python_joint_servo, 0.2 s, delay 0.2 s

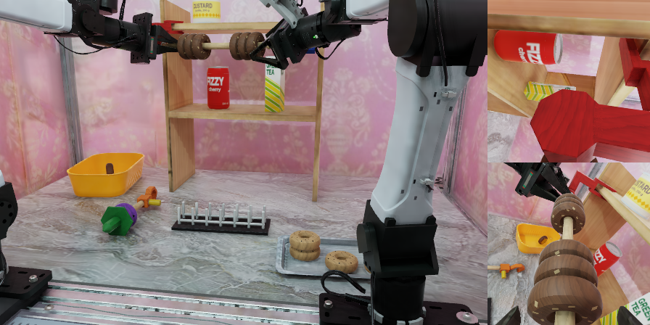R joints 15 77 74 -14 -45 -43, 348 -89 377, 47 86 -21, 81 -31 50, 74. L joints -14 82 75 -3 25 -89, 427 124 378, 76 -63 -16, 16 -6 99, 13. Camera -508 -185 358, 96 15 -25, 16 -99 0
right.servo_j([0.263, 1.343, 1.294, -0.247, -0.793, -0.752])
right.gripper.move(0.074)
left.servo_j([-0.242, 1.431, 1.306, -0.045, 0.432, -1.549])
left.gripper.move(0.013)

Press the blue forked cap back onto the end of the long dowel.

right.servo_j([-0.017, 1.222, 1.290, -0.393, -1.048, -1.074])
left.servo_j([-0.242, 1.431, 1.306, -0.047, 0.432, -1.549])
left.gripper.move(0.000)
